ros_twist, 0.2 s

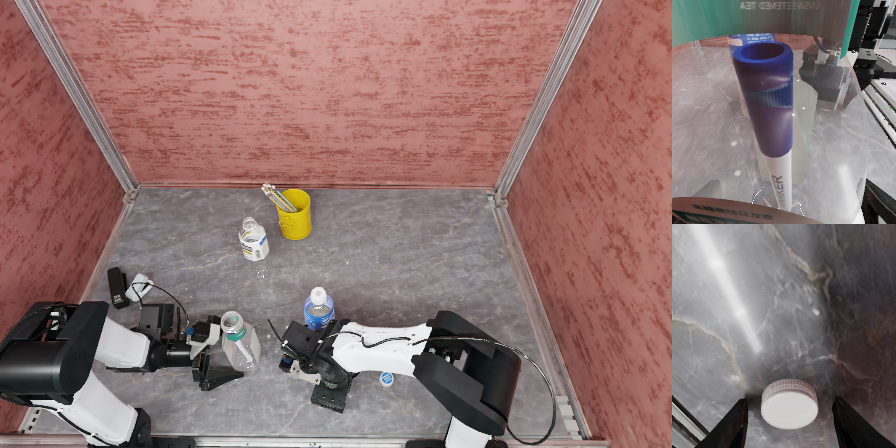R 132 -66 17, 0 -1 -100, 96 -29 0, 58. L 194 141 63, 10 -98 -20, -99 -11 1, 91. Camera -121 -62 886, 63 0 -77, 1 -100 1

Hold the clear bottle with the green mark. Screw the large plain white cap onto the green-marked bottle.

right_twist: {linear: {x: -0.002, y: -0.003, z: -0.004}, angular: {x: -0.03, y: 0.01, z: 0.00}}
right_gripper: {position: 0.053}
left_twist: {linear: {x: -0.003, y: -0.005, z: -0.002}, angular: {x: 0.00, y: 0.03, z: -0.03}}
left_gripper: {position: 0.049}
